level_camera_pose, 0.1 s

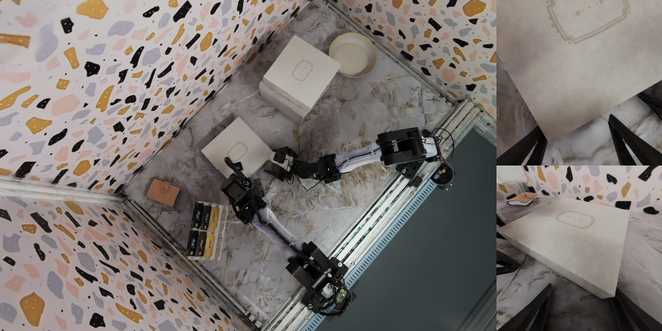R 87 1149 203, -85 44 29, 31 -2 95, 79. L -15 1138 107, -7 91 42, 96 -5 28, 80. Camera 1164, 0 99 16, 100 0 0
R522787301415544529531498595079 L496785277493591542596495528080

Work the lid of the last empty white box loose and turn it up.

R526782298410541514516502599080 L506780278491589545594493533080
